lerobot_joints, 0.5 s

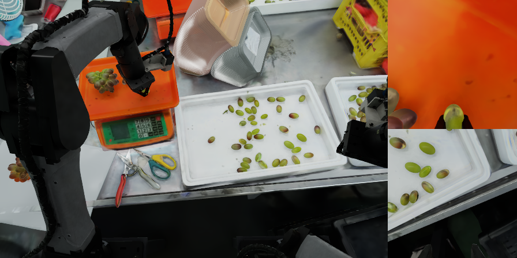R joints -36 78 58 -62 -3 -15, 207 -352 191, 15 -5 -99, -35 -94 -1, 34. L joints -9 130 109 -70 0 46, 431 139 128, -1 0 -100, -82 -57 1, 15. Camera 50 -29 654, 43 3 -90, -1 -100 -4
{"right_j1.pos": -35.9, "right_j2.pos": 77.5, "right_j3.pos": 58.0, "right_j4.pos": -61.8, "right_j5.pos": -2.7, "right_j6.pos": -15.3, "right_grip.pos": 37, "left_j1.pos": -9.3, "left_j2.pos": 129.7, "left_j3.pos": 108.7, "left_j4.pos": -69.6, "left_j5.pos": 0.0, "left_j6.pos": 45.6, "left_grip.pos": 16}

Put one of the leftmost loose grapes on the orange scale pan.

{"right_j1.pos": -35.9, "right_j2.pos": 77.5, "right_j3.pos": 58.0, "right_j4.pos": -61.8, "right_j5.pos": -2.7, "right_j6.pos": -15.3, "right_grip.pos": 37, "left_j1.pos": -9.2, "left_j2.pos": 129.8, "left_j3.pos": 108.7, "left_j4.pos": -69.5, "left_j5.pos": 0.0, "left_j6.pos": 45.8, "left_grip.pos": 27}
